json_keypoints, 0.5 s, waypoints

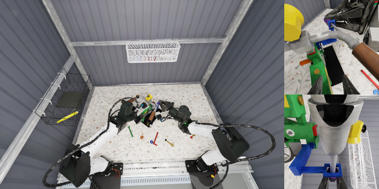R 369 -63 215, 75 66 0, 0 1 100, 14. L 300 53 198, 50 -71 -50, -86 -50 -14, 34. Camera -118 74 898, 64 -1 -77, -3 -100 -1
{"right": {"points": [279.3, -142.2, 215.5, 369.5, -63.2, 198.2, 369.4, -62.8, 231.9]}, "left": {"points": [240.1, 138.7, 257.6, 276.4, 40.0, 193.9, 322.6, 66.9, 201.4]}}

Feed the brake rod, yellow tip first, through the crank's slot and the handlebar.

{"right": {"points": [278.2, -142.7, 215.5, 368.8, -64.4, 184.8, 369.1, -63.8, 244.1]}, "left": {"points": [240.2, 138.8, 257.8, 276.4, 39.9, 194.2, 323.0, 67.1, 201.7]}}
